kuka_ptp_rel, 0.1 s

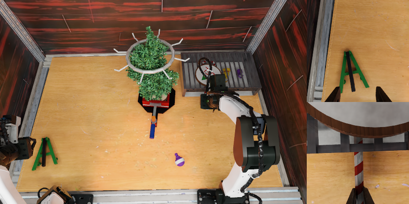R joints 6 108 65 -23 1 2, 422 -298 45, 41 -1 -91, -2 -100 0, 10. L joints 47 55 54 -62 23 36, 199 413 207, 57 5 -82, 7 -100 0, 42. Camera -20 -46 924, 46 0 -89, -2 -100 -2

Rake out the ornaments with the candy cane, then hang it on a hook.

R: PTP_REL {A1 0.15, A2 0.90, A3 0.54, A4 -0.42, A5 0.35, A6 0.06}
R: GRIP(0.0)
L: GRIP(41.1)
